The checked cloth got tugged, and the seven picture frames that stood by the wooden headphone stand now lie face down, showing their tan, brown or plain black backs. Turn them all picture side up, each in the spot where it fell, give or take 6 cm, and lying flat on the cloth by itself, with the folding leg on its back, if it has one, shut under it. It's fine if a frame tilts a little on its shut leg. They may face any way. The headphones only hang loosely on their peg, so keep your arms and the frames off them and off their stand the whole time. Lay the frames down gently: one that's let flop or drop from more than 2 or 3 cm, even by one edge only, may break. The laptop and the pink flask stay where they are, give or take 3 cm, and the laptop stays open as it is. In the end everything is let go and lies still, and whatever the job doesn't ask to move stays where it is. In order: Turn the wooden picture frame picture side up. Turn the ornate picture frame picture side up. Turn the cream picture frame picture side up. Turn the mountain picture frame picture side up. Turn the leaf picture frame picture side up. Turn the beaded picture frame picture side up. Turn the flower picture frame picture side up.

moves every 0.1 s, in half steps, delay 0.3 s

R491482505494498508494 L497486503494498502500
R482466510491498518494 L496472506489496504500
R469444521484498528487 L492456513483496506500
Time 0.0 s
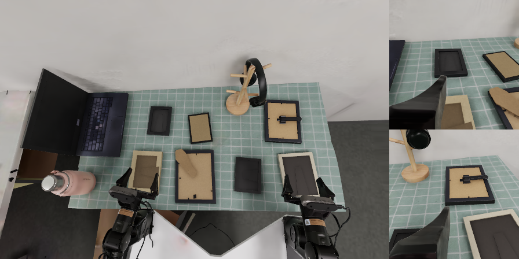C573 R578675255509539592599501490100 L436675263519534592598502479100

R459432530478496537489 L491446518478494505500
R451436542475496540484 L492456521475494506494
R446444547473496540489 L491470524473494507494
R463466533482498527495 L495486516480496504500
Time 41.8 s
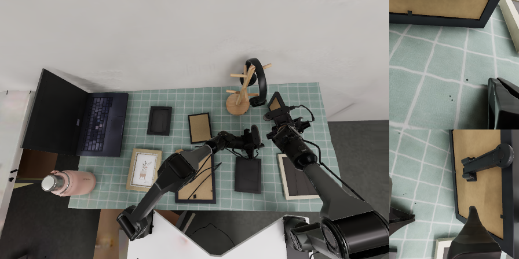C573 R576684304536585539587454520047 L561721291583555498507486401000

R504520499 L494478515
R504520499 L497484509
R504520499 L499490504
R504520499 L502496499
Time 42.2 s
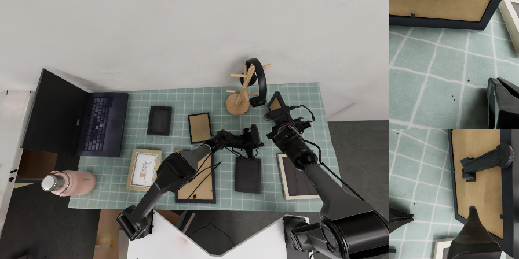C573 R576684304536585540587454520047 L560719293584554498507486401000

R504520499
R504520499
R504520499
R504520499
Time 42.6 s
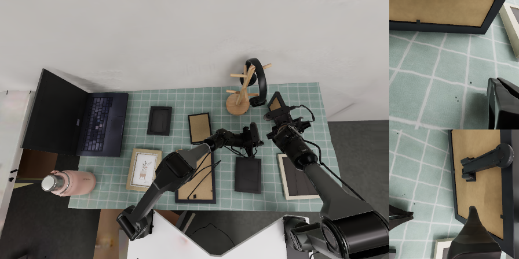C573 R576684304536584540587454520047 L560718293584554498507485401000

R511520501
R516520503
R515520501
R518520503
R518520503
R518520503
R511520501
R506522500
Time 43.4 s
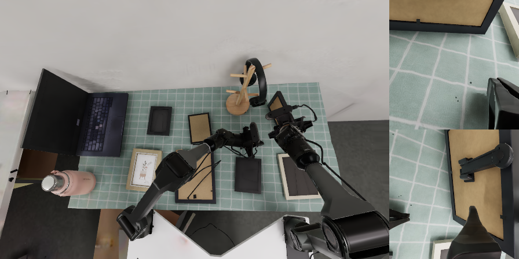C573 R578684304536584540587454519047 L560718293584554498507485401000

R506522498
R504520499
R504522499
R504520499
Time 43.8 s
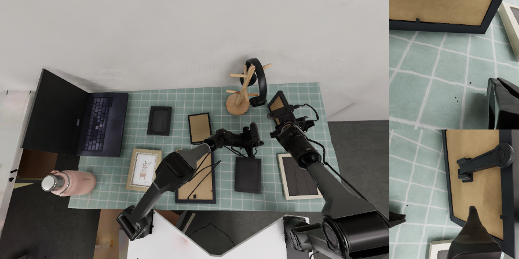C573 R579684305536584540587454519047 L560718293584554498507485401000

R504522499
R504522499
R504522499
R504522499
R504520499
R504520499
R504522499
R504510499 L475498483492502501500
R502498499498500501500 L451496466482506502500
R502496499 L446498465479506501500
R501484502 L439498463477506501500
R499474503 L431500462475506502500
R501472502503502501500 L442500464477506501500
R502470506504502501506 L443496462479506501500
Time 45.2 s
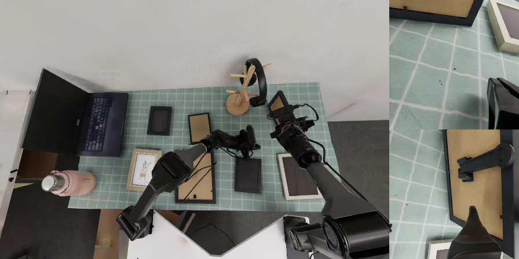C573 R579684304536585540586454520047 L553717288584553490504476403000

R502468512506500500506 L442492458477506501500
R499466517508498499511 L438490451475506500500
R497462522511496501508 L435488450475506500500
R511466528513494502526 L434484446473506501500
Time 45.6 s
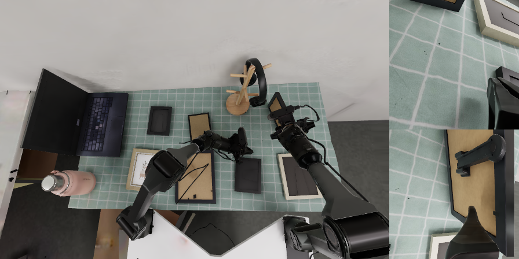C573 R579684302537586535587455519052 L544715282583552481501465406000

R526472534515492501522 L431480443470506499500
R528474533515494501512 L447486454477506499500
R520498529515494506517 L455488460480504498500
R513518527511494509516 L461488464483504499500
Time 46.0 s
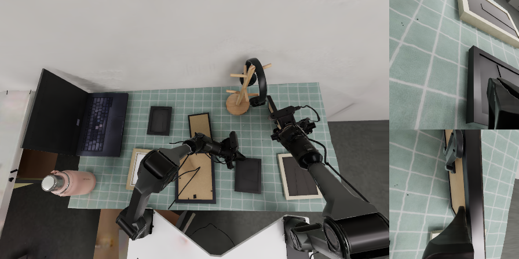C573 R580684301537586534587455520075 L536712275583549473498454411000

R509516527511494507508 L470492472487502500500
R497514524508496510481 L477494480489502499500
R488510521508496512480 L483498487492500501500
R485510520506496513489 L484500489494500500500
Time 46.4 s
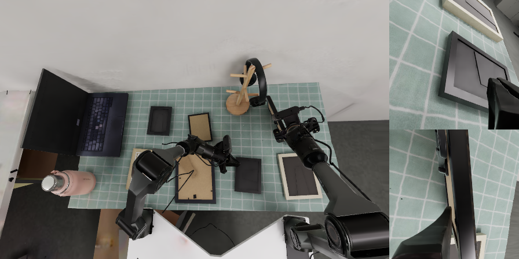C573 R584688303533587536589458520096 L529709268583545466496445417000

R485508520506496513500 L486500490494500500500
R488502521508496510500 L487500492
R490498522509498510500 L489500491
R490496522509498508500 L489500491
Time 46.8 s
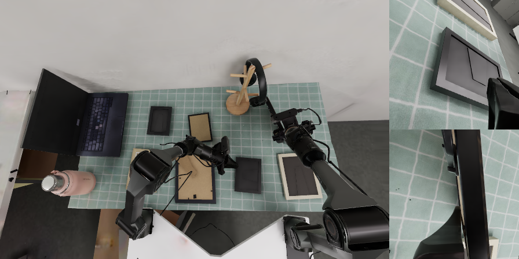C573 R581693302528589535591464520077 L528708267583544465496443418000

R495492523508496506500 L489502493
R491486524507496515478 L491502492
R487482523506496525478 L492504494
R490480527509498522488 L492502494
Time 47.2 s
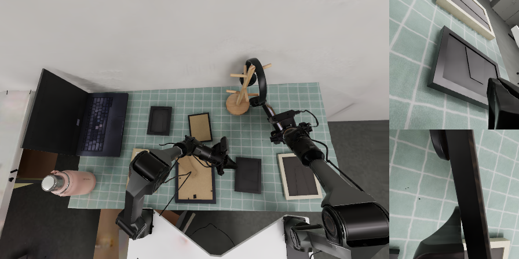C573 R579695301524591534593468520077 L527708266583543465496442418000

R494474532513496513460 L492502496
R500468538516496503460 L496502499
R504468539517496501469
R502474533513502502474
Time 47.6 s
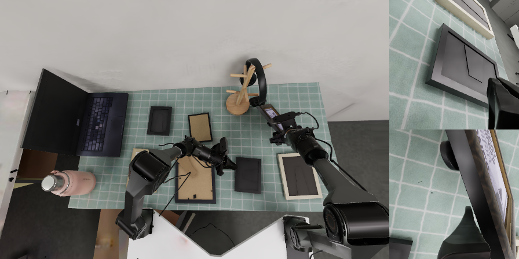C573 R577698299514595529596479521042 L526708266583543464496441419000

R499480528511502503476
R497484522509502503477
R498490513508502504478
R496494508505502503480
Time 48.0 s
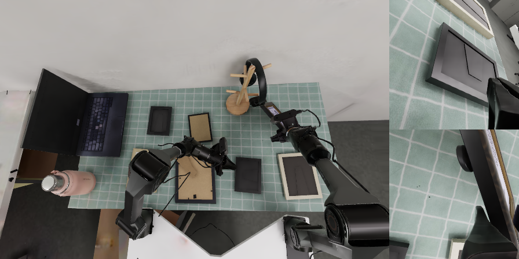C573 R578695302514593534595477523033 L526708266583543464496441419000

R497498503503502501481
R496500501501502502481
hold
hold
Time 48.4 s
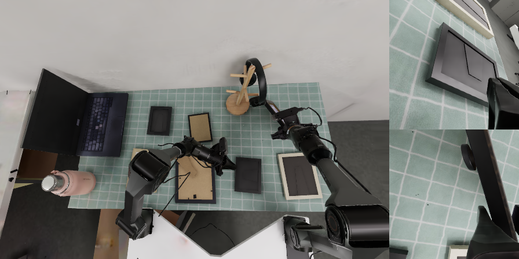C573 R578693304514592537595477522029 L526708266583543464496441419000

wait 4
R508502497498504501490
R514502498498506501490
R527500498497512503490
R537500496495518504490
R554498499491522511490
R566498495485522518484
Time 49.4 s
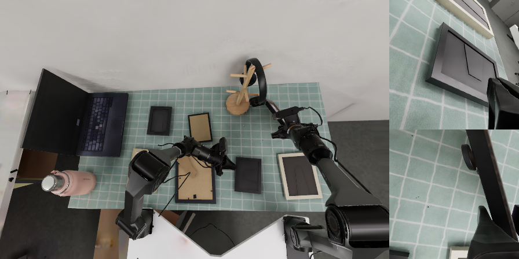C573 R579692305513592538596478519028 L526708266583543464496441419000

R573500493479522526486
R571504485476520529489
R548510480478512522491
R540508480481506519494
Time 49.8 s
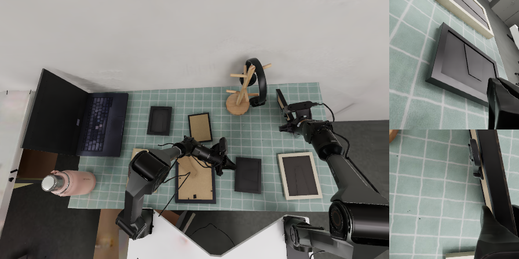C573 R586689309511592538599486507021 L526708266583543464496441419000

R537508484484502516495
R539506485486502515495
R537506486489500510495
R535506486490500508505
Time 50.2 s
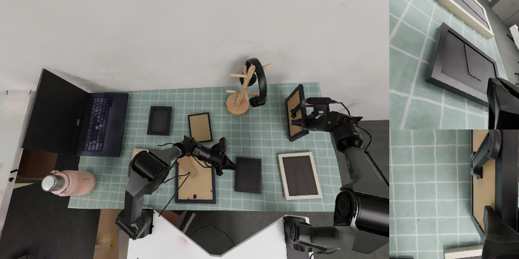C573 R595688309499595531600503494016 L526708266583543464496441419000

R534506487491498505500
R534504487491498505500
R534504487491496503500
R534502487492496503500
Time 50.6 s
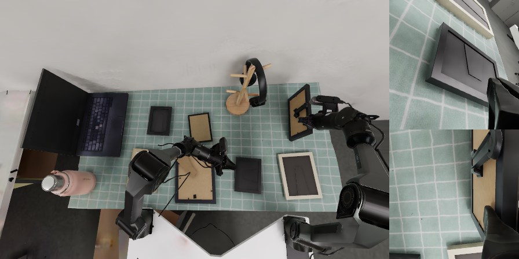C573 R598688309492596528599512488016 L526708266583543464496441419000

R532502487494496502500
R528502489495494497500
R522502491496492495500
R520500489496490493500
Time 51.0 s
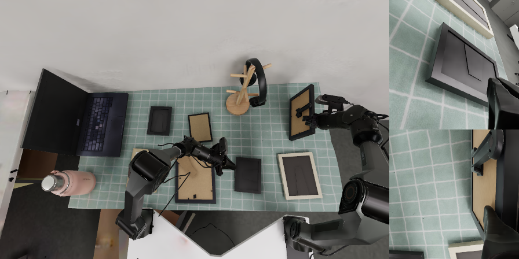C573 R600689308487596527597517485016 L526708266583543464496441419000

R520500489496490493500
R520500489496490493500
R520500489496490493500
R516500491497492492500
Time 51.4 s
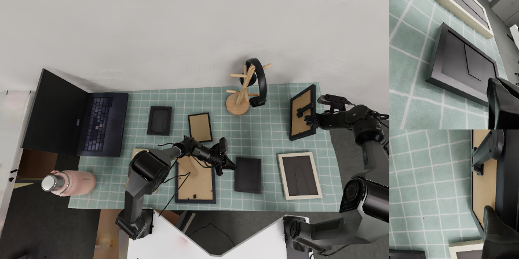C573 R601689308486596526597518484016 L526708266583543464496441419000

R515500493498494494500
R509500495499496496500
R507500496
R503502497
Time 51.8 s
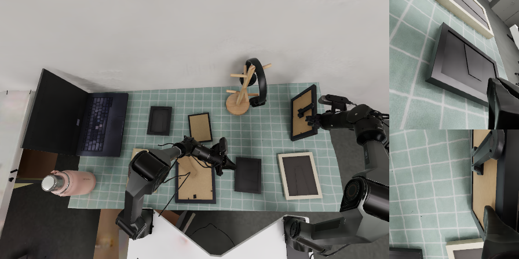C573 R602689308487596525598517486016 L526708266583543464496441419000

hold
hold
R487500500499500490500
R473500502498500480500
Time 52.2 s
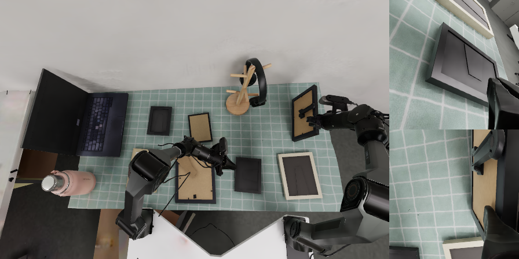C573 R603689307487596525598516487016 L526708266583543464496441419000

R464500506498502473500
R462500506498504473500
R470502506499504484500
R482502502500504494514
R488502502502504499512
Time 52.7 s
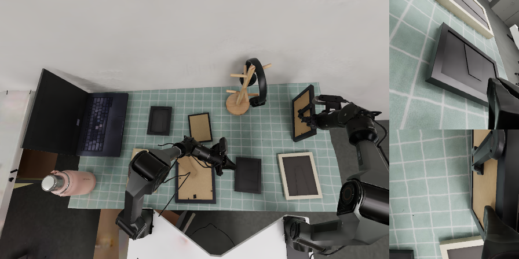C573 R599688308500597522599502489016 L526708266583543464496441419000

R488500502503504501507
R487498504503504503500
R485496507503504503500
R487496506
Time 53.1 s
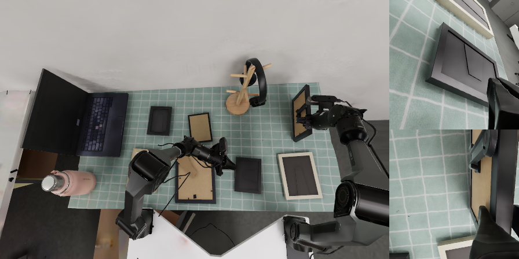C573 R599689307505598521599498489027 L526708266583543464496441419000

R490502509511502501500
R494508513515502499500
R496512514518500498500
R496506512513500500500
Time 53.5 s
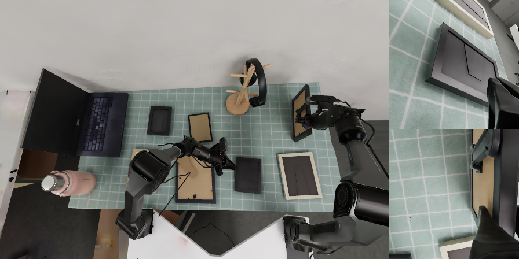C573 R598689308505598521599498488027 L526708266583543464496441419000

R496506512512500498500
R496506512514500498500
R496508512516498497500
R497508511514498498500
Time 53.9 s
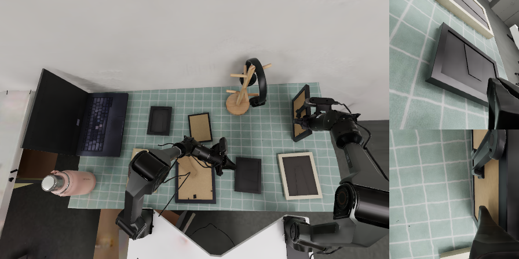C573 R598692309506596528599498487027 L526708266583543464496441419000

R497502509510500499481
R498496507506498500481
R497494505504498501491
R497496503503500501493
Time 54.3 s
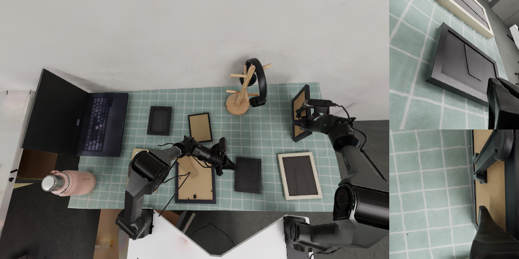C573 R598694310508594534599497487022 L526708266583543464496441419000

R497494503503500501493
R499494503503500501493
R499496504
R499496504
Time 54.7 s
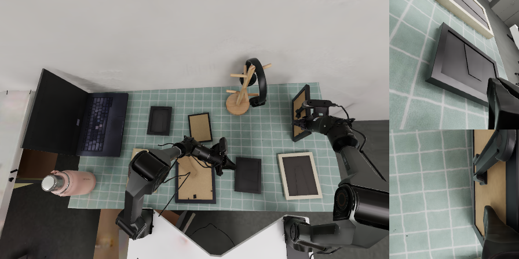C573 R597694310508593535599496487016 L526708266583543464496441419000

R501496504
R501496504
R501496504
R501496504
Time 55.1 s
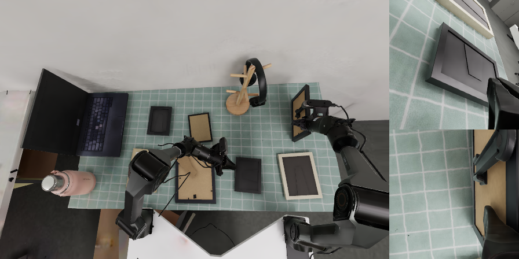C573 R597694310507593535599497487016 L526708266583543464496441419000

R501496504
R501496504
R501496504
R501496504
R501496502
R501496502
R501496502
R492486503499498485490
R484476501498496473490
R477468501496494463490
R476466497495494460490
R487474492496490457490
R498480488498488454490
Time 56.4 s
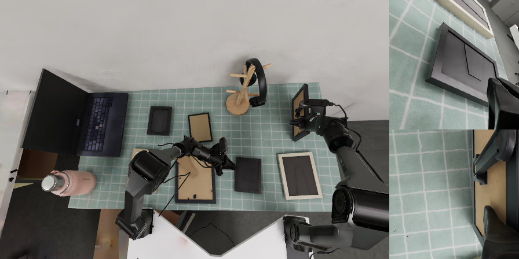C573 R594692311516592535599487489016 L526708266583543464496441419000

R504494482497484453490
R507508477495484453490
R508520474496482451490
R508526474498482450490
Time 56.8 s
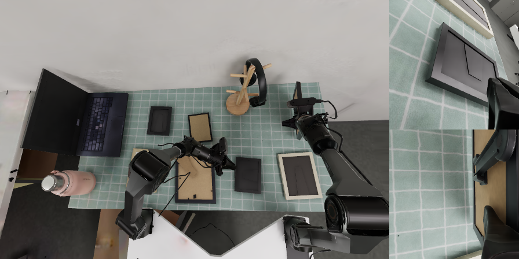C573 R591688311534586537594465497016 L526708266583543464496441419000

R511534475500484449490
R511542477501484451490
R516552478502486455490
R518556479503488457490
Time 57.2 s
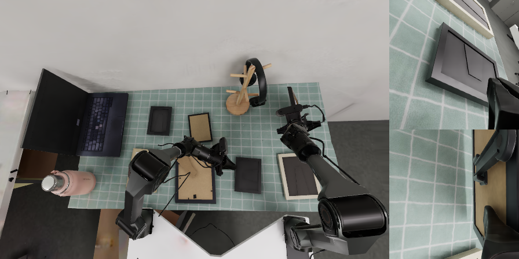C573 R590691308547578542584446506016 L526708266583543464496441419000

R518540485503494470490
R518522492503498478490
R518514492502504487506
R517512488501506491500
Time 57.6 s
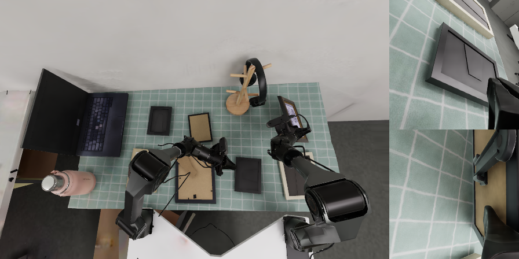C573 R589700305557566549570430514016 L526708266583543464496441419000

R512516485497506492520
R508520485496508493520
R508530485495506491536
R509534489495508491525
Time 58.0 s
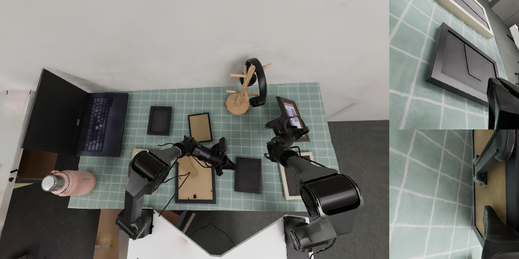C573 R590701306558564550568428513019 L526708266583543464496441419000

R515534493497508491534
R520532496499508490522
R522528497499508490528
R525526498498506488518
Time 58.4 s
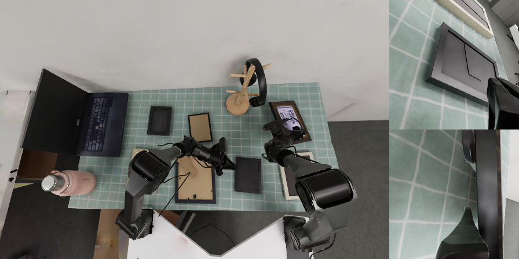C573 R589706305558566547569429514063 L526708266583543464496441419000

R494514496500504487510
R465504490501504489500
R444502483501504489500
R442502479499504492500
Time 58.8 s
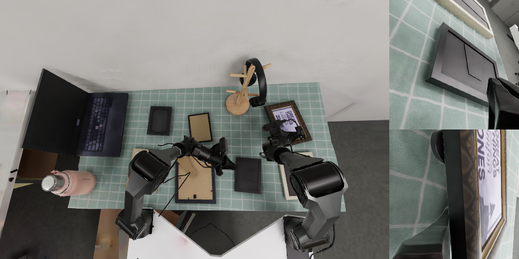C573 R589711304559567544569429514096 L526708266583543464496441419000

R466502480497504491500
R477496482496502489500
R486490484496504489500
R492490484498504488500
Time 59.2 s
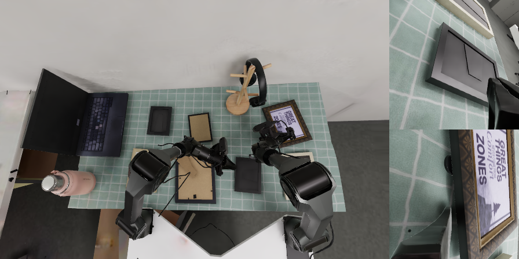C573 R578711304559566546570429512097 L526708266583543464496441419000

R500482487498502488500
R507476489498502488500
R512474492498504488500
R512474492498504488500
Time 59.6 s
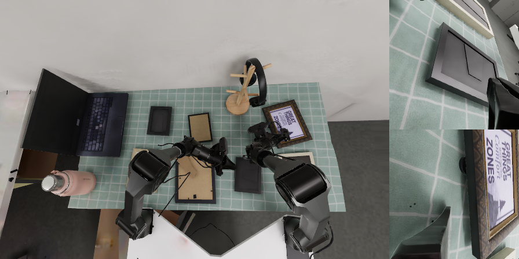C573 R573711302559567545570429513097 L526708266583543464496441419000

R511476490499502490500
R510476491499502490500
R510478491499502490500
R513484489498502488500
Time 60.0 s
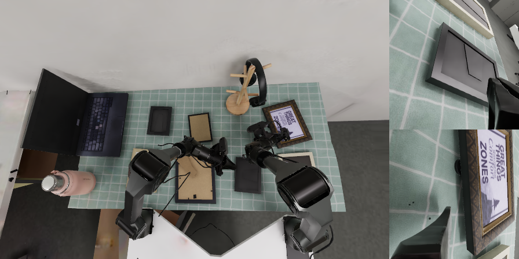C573 R573707302560567545569429513097 L526708266583543464496441419000

R514490491498504488500
R514494491498504488500
R514496491499504490500
R516496491499502490500
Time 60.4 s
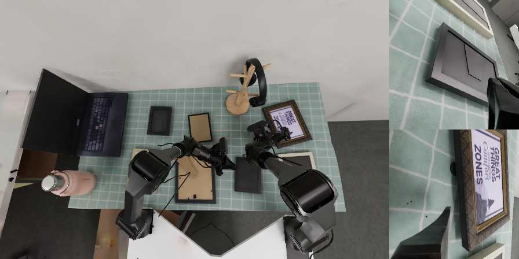C573 R572705302560566545569429513097 L526708266583543464496441419000

R516496491499502490500
R514498491497502491500
R510500492497502492500
R506504494
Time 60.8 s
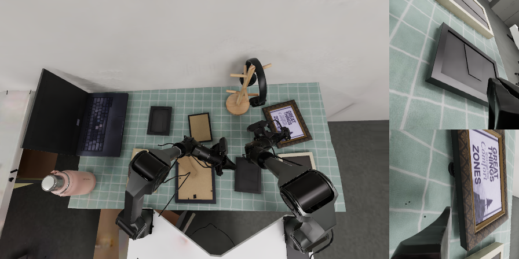C573 R573704302561565545568428512097 L526708266583543464496441419000

R504506494
R503506495
R501504497
hold
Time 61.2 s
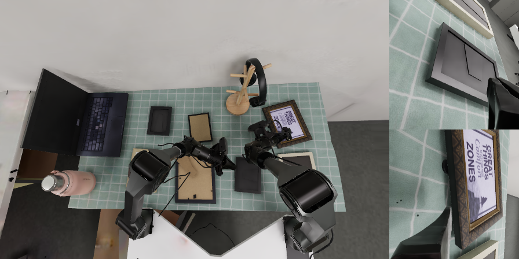C573 R574704302563564544566426511097 L526708266583543464496441419000

hold
hold
hold
R509488482494504506500 L515500501502506499500
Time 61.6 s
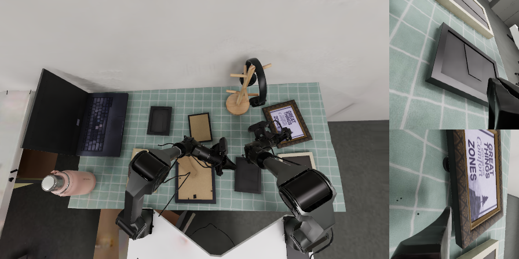C573 R574704301564564544566426512097 L526708266583543464496441419000

R518476467488508515500 L531498505504510501500
R526466458481512525500 L551498502505516503500
R532464458477516533500 L563500498505520503500
R536472475477516537495 L563504494504520505500
R537480492478514537495 L561506493504518505500
R543486515484512535495 L556508490502516506500
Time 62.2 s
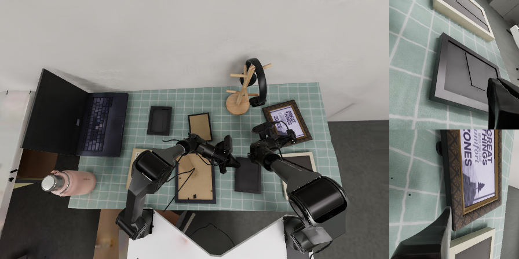C573 R577700296561571535572432514097 L531707268581544461490445417000

R548486530489510535500 L555510488502514506500
R557488534490508535500 L551510489500512506500
R563488532493508536500 L551512487500512506500
R566492516495508535500 L549512488500510506500
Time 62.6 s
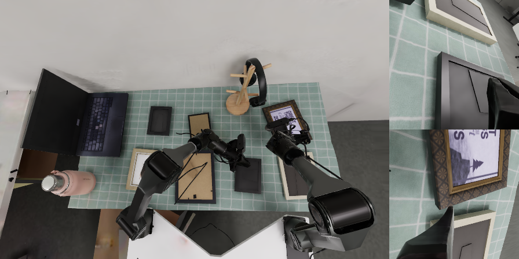C573 R585699293550585517584448516091 L541708268576547455483448417000

R566496501495508537500 L550512486500510506500
R556496479498506539500 L550512486503508508500
R547496463499506540500 L551512483503508508500
R533500447499504542500 L551512483504506507500
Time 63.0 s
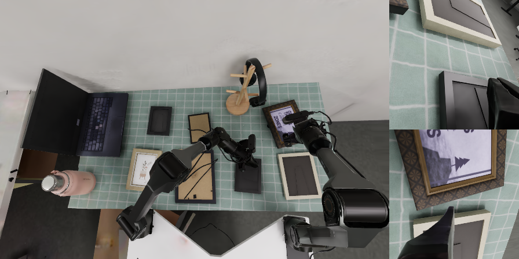C573 R596698294533594507593466513091 L550709267572549451478449417000

R520502432500504544500 L552512485504506507500
R510502448502504533500 L536508488504504505500
R504508448502504533500 L537506490504502505500
R502514449502504533500 L537506490506502504500
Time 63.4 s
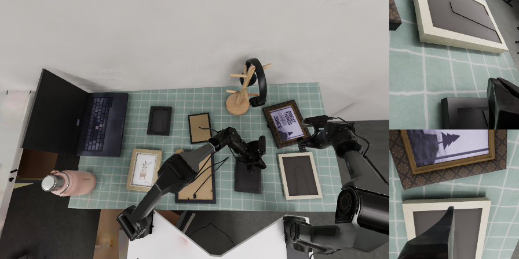C573 R604699284508600501599492510091 L559711265568553449476451416000

R504512454503502528500 L535506491506500504500
R502516461505502528500 L532506489506500504500
R504518467504504526500 L530506490
R505522469504504524500 L527504493505498503500
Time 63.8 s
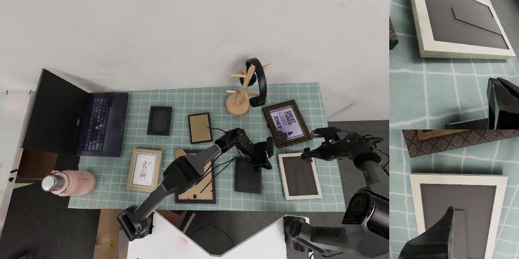C573 R604702274489599499599511508091 L564712264566556450475453415000

R506520475502504520500 L523504494
R505514484502502514500 L520504496
R504510488504502511500 L518502496503498501500
R505510490506504511500 L516502497
